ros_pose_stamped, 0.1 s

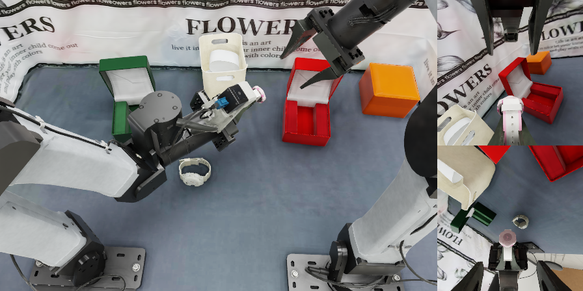R 299 -130 219, -3 57 -82, -72 -58 -37, 60. L 269 -50 166, 62 -78 -7, -74 -56 -38, 12. Camera -84 -15 607, 50 3 -86, 4 -100 -1
right_pose: {position: {x: 0.2986, y: -0.1297, z: 0.2192}, orientation: {x: -0.879, y: 0.371, z: 0.133, w: 0.269}}
right_gripper: {position: 0.0596}
left_pose: {position: {x: 0.2687, y: -0.0496, z: 0.1664}, orientation: {x: 0.585, y: -0.438, z: 0.661, w: 0.170}}
left_gripper: {position: 0.0121}

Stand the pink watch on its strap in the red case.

right_pose: {position: {x: 0.2987, y: -0.1296, z: 0.2192}, orientation: {x: -0.879, y: 0.371, z: 0.133, w: 0.269}}
left_pose: {position: {x: 0.2724, y: -0.0628, z: 0.1680}, orientation: {x: 0.578, y: -0.433, z: 0.669, w: 0.176}}
left_gripper: {position: 0.0087}
